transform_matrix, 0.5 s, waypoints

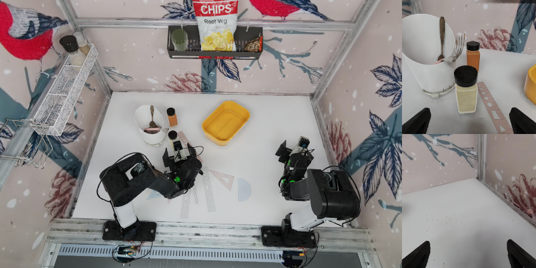R 349 -368 106, 91 -34 -23, -36 -93 -7, 89. L 324 142 105, 94 28 -19, 29 -96 0, 89. Camera -173 17 969, 55 2 -83, 3 -100 -1
right matrix: 0.188 -0.363 0.912 0.349 -0.148 -0.929 -0.339 -0.368 0.971 -0.071 -0.229 0.106; gripper: 0.089
left matrix: 0.184 0.288 0.940 0.324 0.056 -0.958 0.283 0.142 0.981 0.000 -0.192 0.105; gripper: 0.089

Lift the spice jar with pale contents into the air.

left matrix: 0.141 0.363 0.921 0.321 0.035 -0.932 0.361 0.140 0.989 -0.019 -0.144 0.091
